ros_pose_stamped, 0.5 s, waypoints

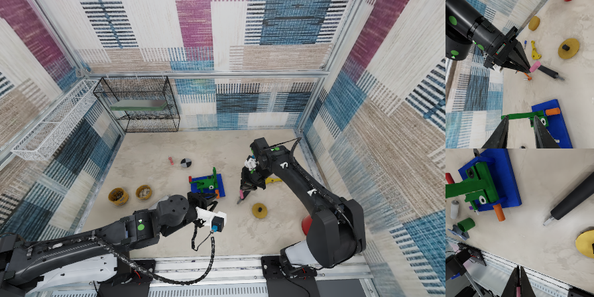R 262 -142 149, -3 48 -88, -14 -87 -47, 3. L 184 -32 226, 55 -72 -42, -58 4 -82, 27. Camera -45 -60 794, 62 -1 -78, -3 -100 -1
right_pose: {position: {x: 0.2625, y: -0.1423, z: 0.1494}, orientation: {x: -0.967, y: 0.067, z: 0.030, w: 0.244}}
right_gripper: {position: 0.0027}
left_pose: {position: {x: 0.1843, y: -0.0319, z: 0.2259}, orientation: {x: -0.443, y: 0.718, z: -0.534, w: 0.056}}
left_gripper: {position: 0.0273}

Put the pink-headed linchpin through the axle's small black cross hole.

right_pose: {position: {x: 0.2595, y: -0.1035, z: 0.1826}, orientation: {x: -0.926, y: 0.214, z: 0.085, w: 0.298}}
right_gripper: {position: 0.0000}
left_pose: {position: {x: 0.1909, y: -0.0299, z: 0.2294}, orientation: {x: -0.449, y: 0.716, z: -0.528, w: 0.085}}
left_gripper: {position: 0.0278}
